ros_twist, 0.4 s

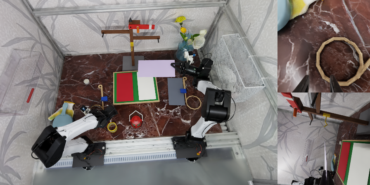R 416 -231 242, 45 89 -1, 18 -10 -98, 1. L 183 277 54, 42 47 -78, 78 -63 4, 33. Camera -135 4 987, 45 -2 -89, -7 -100 -1

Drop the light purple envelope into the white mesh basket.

right_twist: {linear: {x: -0.032, y: -0.039, z: 0.102}, angular: {x: -0.07, y: -0.16, z: -0.15}}
right_gripper: {position: 0.000}
left_twist: {linear: {x: 0.000, y: -0.002, z: 0.002}, angular: {x: 0.00, y: 0.00, z: 0.00}}
left_gripper: {position: 0.034}
